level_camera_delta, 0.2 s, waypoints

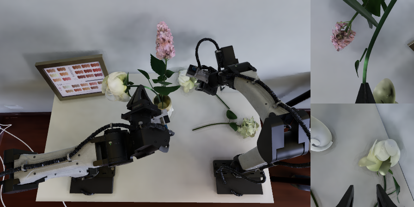R 153 792 347, -49 85 18, 32 -2 95, 35. L -66 540 227, -3 12 99, -76 65 -10, 1. Camera 910, -4 95 32, 100 4 0

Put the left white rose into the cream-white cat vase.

R545533529505498467501 L507543497500500496499
